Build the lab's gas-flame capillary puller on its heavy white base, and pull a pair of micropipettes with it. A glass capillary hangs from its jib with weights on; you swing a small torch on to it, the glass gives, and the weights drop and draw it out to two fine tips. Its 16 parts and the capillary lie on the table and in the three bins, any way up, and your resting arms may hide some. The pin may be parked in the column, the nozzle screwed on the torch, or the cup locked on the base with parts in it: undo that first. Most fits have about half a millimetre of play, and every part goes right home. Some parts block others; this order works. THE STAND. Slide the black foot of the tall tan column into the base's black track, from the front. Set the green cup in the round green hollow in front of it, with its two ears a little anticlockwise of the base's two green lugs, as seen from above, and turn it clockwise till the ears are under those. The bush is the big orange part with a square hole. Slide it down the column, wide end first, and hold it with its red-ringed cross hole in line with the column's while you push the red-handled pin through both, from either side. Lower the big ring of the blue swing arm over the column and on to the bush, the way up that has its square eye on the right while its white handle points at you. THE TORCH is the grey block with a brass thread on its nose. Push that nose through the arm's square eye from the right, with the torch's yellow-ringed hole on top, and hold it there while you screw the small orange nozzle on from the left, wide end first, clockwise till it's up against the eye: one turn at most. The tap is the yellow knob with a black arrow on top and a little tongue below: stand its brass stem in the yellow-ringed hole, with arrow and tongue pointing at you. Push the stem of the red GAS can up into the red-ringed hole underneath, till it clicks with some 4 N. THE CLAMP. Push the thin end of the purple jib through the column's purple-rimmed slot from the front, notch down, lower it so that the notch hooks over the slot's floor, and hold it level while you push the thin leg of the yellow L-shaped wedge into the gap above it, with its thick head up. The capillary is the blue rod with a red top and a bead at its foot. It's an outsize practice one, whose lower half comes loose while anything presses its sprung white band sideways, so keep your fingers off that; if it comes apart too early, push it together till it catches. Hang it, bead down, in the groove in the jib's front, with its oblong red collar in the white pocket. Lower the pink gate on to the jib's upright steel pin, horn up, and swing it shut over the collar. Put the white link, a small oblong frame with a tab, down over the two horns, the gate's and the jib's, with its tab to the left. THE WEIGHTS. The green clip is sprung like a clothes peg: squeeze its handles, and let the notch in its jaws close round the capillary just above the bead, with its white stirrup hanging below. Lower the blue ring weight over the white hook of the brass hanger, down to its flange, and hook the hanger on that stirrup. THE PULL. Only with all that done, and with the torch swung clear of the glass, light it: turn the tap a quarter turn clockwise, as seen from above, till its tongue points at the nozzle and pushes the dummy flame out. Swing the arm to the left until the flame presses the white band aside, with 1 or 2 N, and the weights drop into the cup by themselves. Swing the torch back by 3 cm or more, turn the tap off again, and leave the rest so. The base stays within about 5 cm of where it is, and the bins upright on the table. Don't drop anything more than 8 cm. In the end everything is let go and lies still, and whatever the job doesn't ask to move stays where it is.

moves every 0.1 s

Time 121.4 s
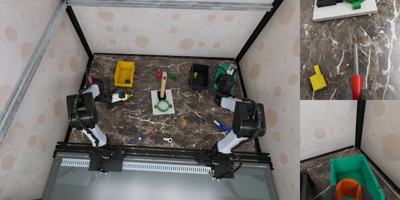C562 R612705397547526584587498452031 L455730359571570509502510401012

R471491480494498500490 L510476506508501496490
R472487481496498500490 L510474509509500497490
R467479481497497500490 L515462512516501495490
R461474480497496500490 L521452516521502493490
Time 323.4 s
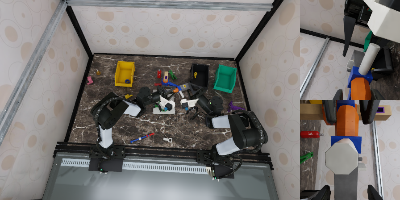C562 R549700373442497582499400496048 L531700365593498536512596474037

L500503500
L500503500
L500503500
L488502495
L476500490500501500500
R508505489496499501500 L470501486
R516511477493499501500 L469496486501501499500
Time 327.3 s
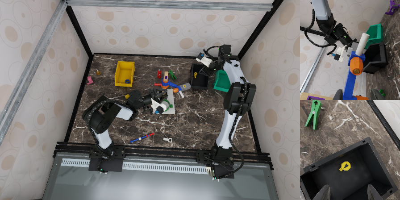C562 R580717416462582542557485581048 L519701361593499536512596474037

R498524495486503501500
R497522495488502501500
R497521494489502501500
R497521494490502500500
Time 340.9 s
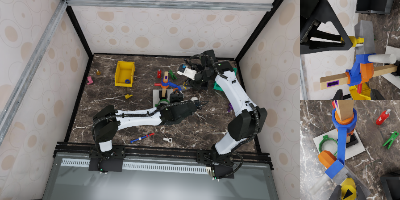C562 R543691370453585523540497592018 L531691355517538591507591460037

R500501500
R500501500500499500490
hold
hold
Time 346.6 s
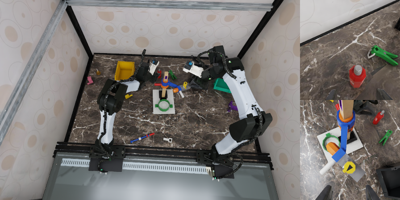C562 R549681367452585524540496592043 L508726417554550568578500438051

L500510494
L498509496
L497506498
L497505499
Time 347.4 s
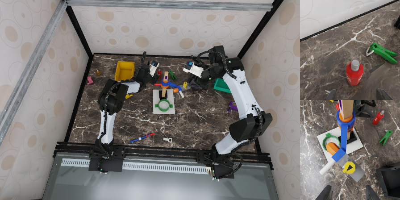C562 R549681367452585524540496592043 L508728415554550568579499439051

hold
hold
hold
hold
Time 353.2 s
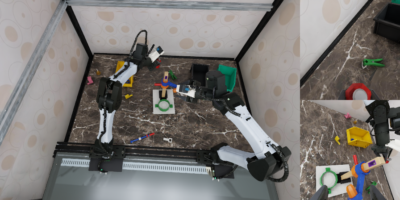C562 R528673349423547543517451585054 L510704420568556548549514414027

R481483486520492512500 L484468454505521500490
R482486485519492511500 L486470454505519499490
R483491483516492509500 L485466453506520498490
R484496482514492508500 L485465451507521497490
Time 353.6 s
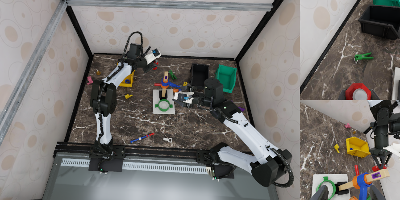C562 R523675344417538542514442580054 L505698411574554540535520408027

R486499481512493507500 L486469452506520497490
R491495487510495506500 L486470449506520497490
R495486494508497506500 L486471447506520496490
R497482499507499505500 L487474447505519496490
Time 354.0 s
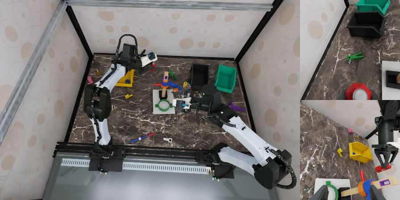C562 R521678341415534539511439578054 L500692401580551532520527406027

R498484498506499505500 L486473445506519494490
R498486498505499504500 L486473443506519493490
R498487498505499504500 L487475444506519493490
R499489497504499503500 L487473444507518492490
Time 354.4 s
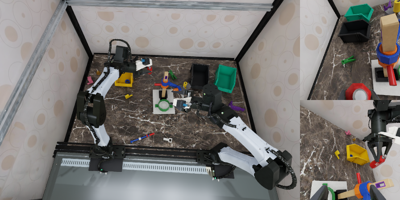C562 R521676341414531540513436576054 L496685390586545525508535407027

R499494498502499502500 L487473443508518491490
R499498498 L488477447506515492490
L496478446507514493490
R500503500 L505480443508512493490
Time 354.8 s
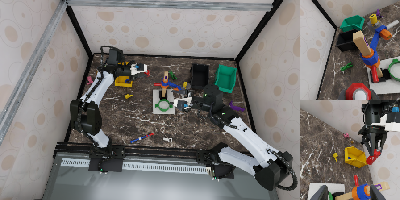C562 R520674340413529540513435575054 L492680379590539520500545411027

R500503500 L507485449505510494490
R500502501 L515485452506508495490
L522485455507507496490
L522491456506505497490
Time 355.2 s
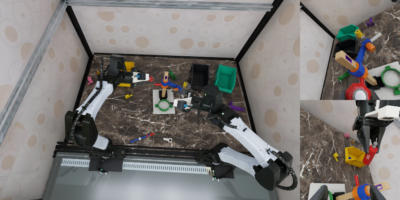C562 R520674340413529540513435575054 L497677366592535516495553415027

L521491457506504498490
L519491460506502498490
L519494461505502498490
L516496463504502499490
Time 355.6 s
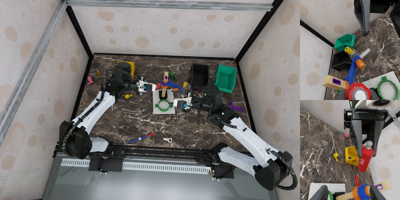C562 R520675340413529540513435575054 L505674353593533514491560421027

L511497470502502499490
L508498475501502499490
L503501482
L502502483499501500490
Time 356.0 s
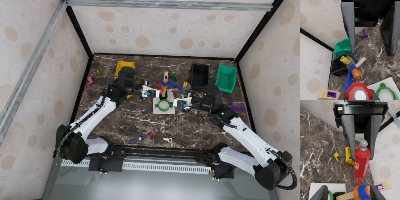C562 R520675341413529539513436575054 L509673347594532513489563423027

L501501483499502500490
L501500482
L501501482
L500502483499502499490
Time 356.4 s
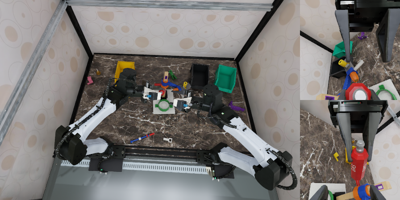C562 R520675341413529539513436575054 L510673344594532512488564424027

L500502483
L500501484499502499490
L500500485
L498500488
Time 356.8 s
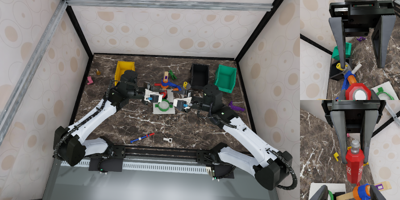C562 R520675341413529539513436576054 L512673342594531511487565425027

L497501490
L496502491
L496502491
L496501491
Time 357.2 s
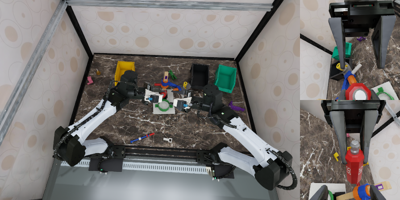C562 R520675341413529539513436576054 L512673342594532511487565425027

L496501491
L497500492
L498501494
L500502496
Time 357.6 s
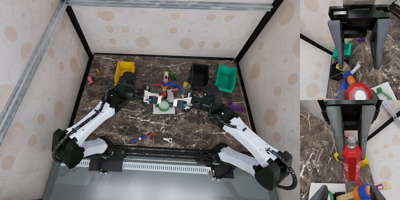C562 R520675341413529539513436576054 L511673340594531512488564424027

L500503497
L500502497
L500501498
hold
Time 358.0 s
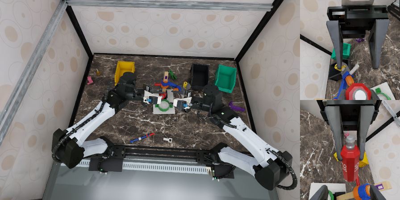C562 R520675341413529539513436576054 L511673340595531511488564424027

hold
hold
hold
hold
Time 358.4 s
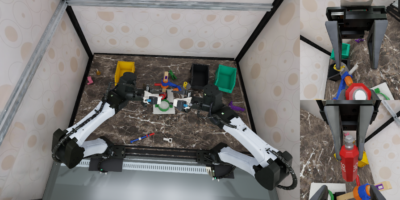C562 R520675341413529539513436576054 L511673340595531510487563424027

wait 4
R496500503501501501500
R491500506
R487501509
R485501511502502501500
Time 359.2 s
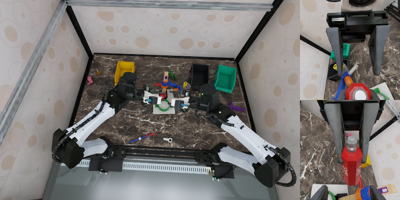C562 R518677341413531538511437577054 L511674340594531510487563424027

R486498511504502502500
R488495510504503502500
R490493510504503503500
R492494509504503502500
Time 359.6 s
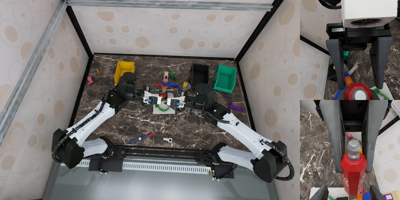C562 R514679343413531537511438577054 L511674340594531510487563424027

R492495508504502502500
R492497506503502501500
R492497506503501501500
R494495505503502502500
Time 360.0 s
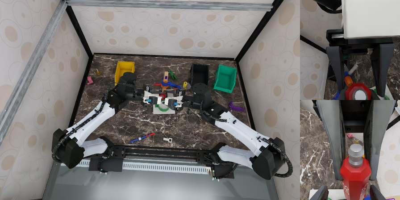C562 R512680344413532537510438578054 L511674340594531510487563424027

R497494505503502502500
R498493504503502502500
R499494504503502502500
R499494504503502502500
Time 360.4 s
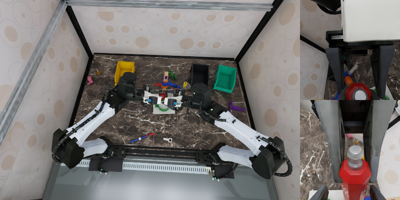C562 R511680344413531537511437577054 L511674340594531510487563424027

R499494504503502502500
R499495503503502501500
R500497502
hold
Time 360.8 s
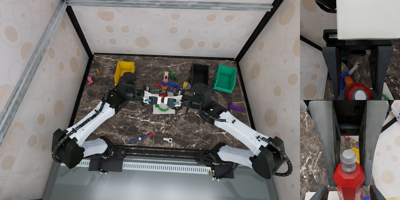C562 R511678345413529539512436576054 L511674340594531510487563424027

hold
hold
hold
R500501500500499500460
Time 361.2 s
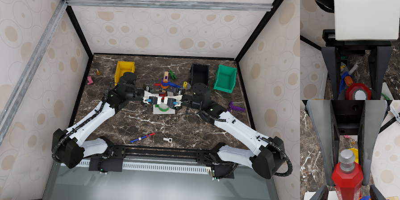C562 R511678345413529540513436575045 L511674340594531510487563424027

R500500500500499500460
R500500500500499500465
R500501499500499500475
R500500499500499500475
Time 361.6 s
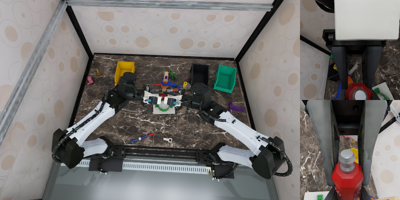C562 R511678345413529540513435575026 L511674340594531510487563424027

R500501499500499500475
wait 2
R499500498
R499501498
hold
L500500500500500500517
L500500500500500500517
L500500500500500500515
hold
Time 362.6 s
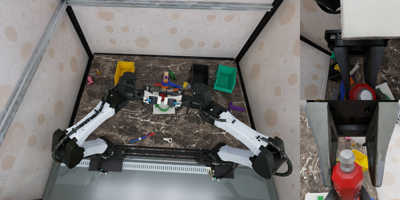C562 R511678344412529538511435575026 L511673340595531510487564424042

R501501502 L500502500
R501501502 L500502500
R501501502 L500502500
R501501502 L500502500
R501501502 L485499498
R501501502 L471496495499500502500
R501501502 L460493492
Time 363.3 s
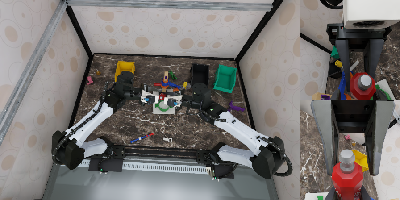C562 R511678344412529538512435575026 L506673341594532512488563423042

R509503500497504502490 L469492493503498502500
R517504499494507505490 L483494496506496502500
R524505497491509508490 L493499501508492503500
R527501497491511510490 L495502508509489503500
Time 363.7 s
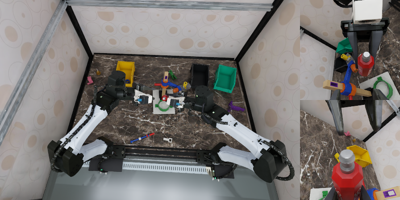C562 R515681344414529542518440578026 L500669341593531518491568427042

R532501495490512512490 L499506510509487503500
R536506493489513512490 L502510511508487503500
R532507493490511510490 L503511510506488502500
R532508492489510511490 L504509511506488502500
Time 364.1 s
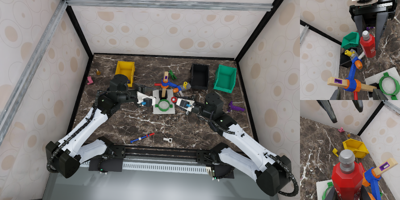C562 R526683342418524551534449579026 L502671342590532528495573432042

R533510491488510511490 L504507512507487501500
R529512491488508510490 L503505510507488500500
R528512487487507510490 L506508511509486501500
R530516485485507510490 L509510512512483501500
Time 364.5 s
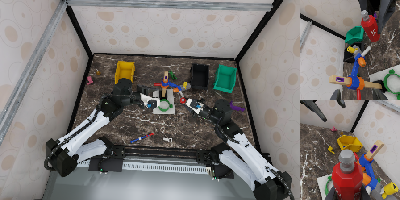C562 R537684340422519560549459577026 L505674343587532537498578437042

R526519486485506508490 L508509511511484501500
R528518486486507510490 L509509514512482501500
R531516486487507511490 L510508517514479501500
R525517489487506509490 L508508515512482501500
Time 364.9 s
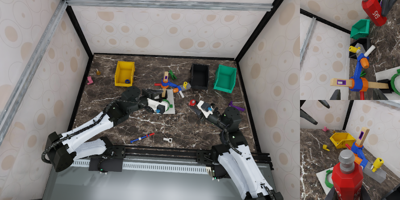C562 R549686337429516569563469571027 L512678343582530549501584446042

R523516499490506510490 L508511515512481501500
R521518508492507510490 L508508518515479500500
R518516509494506508490 L505505515513482500500
R512513516498506508490 L505506513512483500500
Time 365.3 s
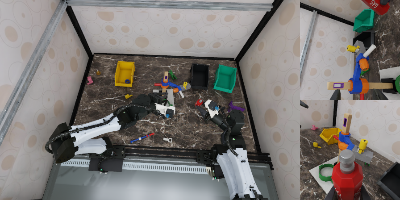C562 R557691340437515576573479565027 L517683344575528561503589455042

R506513524501504507490 L503502514513482499500
R506518529501505507490 L505503513513482499500
R508519531500507507490 L507508510513483501500
R510513531503508506490 L505507511513482501500
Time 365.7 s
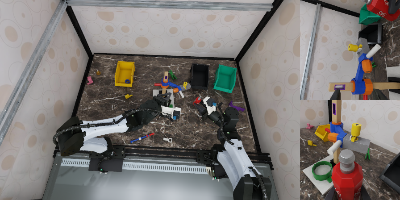C562 R559702348439518577577489563027 L522686346566523571505594465042

R510509531504508506490 L504504511513482500500
R503510531505507505490 L504505510514482500500
R497510531506506505490 L505505510514481500500
R494504527508505504490 L503503509513483499500
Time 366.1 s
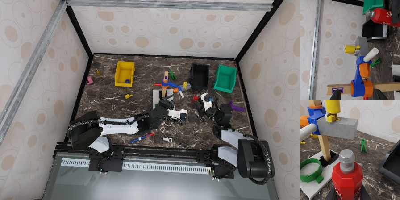C562 R559714358443522579581497559027 L527692347556518581503597477042

R489502525508503503490 L503500508513483499500
R486501526508503502490 L503495508513483498500
R482506528506502502490 L505494507513484497500
R487499524507502502490 L502491506510487496500
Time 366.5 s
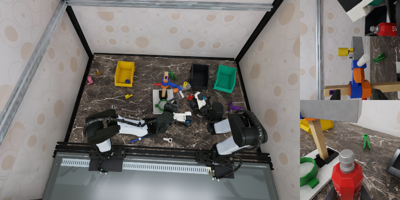C562 R554723364443524579581499559027 L531697349547511588500599487042

R487501523505502502490 L502492506510487497500
R486505523503501501490 L504493506510487497500
R482513524499500501490 L507498504509487498500
R487512518 L503500503507489499500
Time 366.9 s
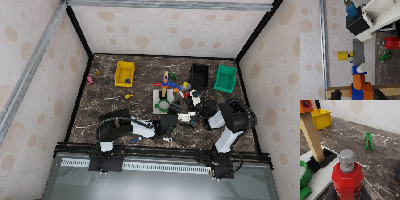C562 R550728371443525578581499559027 L535699350539504592499600496042

R492501509499500501490 L502501502506491499500
R496491504500500501490 L504502502505493499500
R496488502499499501490 L506506501504494500500
R496489501 L503505500502495500500
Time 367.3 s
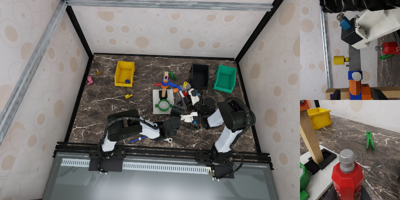C562 R549727372443526578581500559027 L538702350536501593497600500042

R497488501 L499500500501496499500
R497490501500499500490 L497496500501496498500
R497489501 L496496500501496498500
R497488501 L496497500501497498500
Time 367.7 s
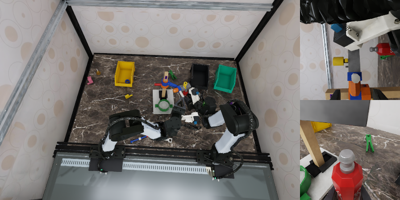C562 R549725372443526578581500559027 L539702351535500594497600501042

R498489501 L496498500501497498500
R498488502501499501490 L497499499500497498500
R498487502502499501490 L497500499
R498489502 L498501500
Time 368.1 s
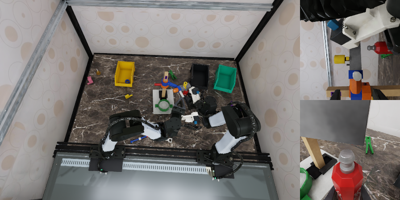C562 R549723372443525578581500559027 L538701350533499594498600501042

R498490501
R498492501
R498493502
R498493502
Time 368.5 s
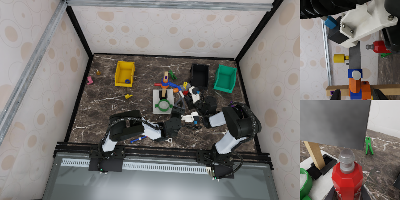C562 R549722372443525578581500559027 L538702350532499595498600501042

R498493502
R498494501
R498495500
R499498499
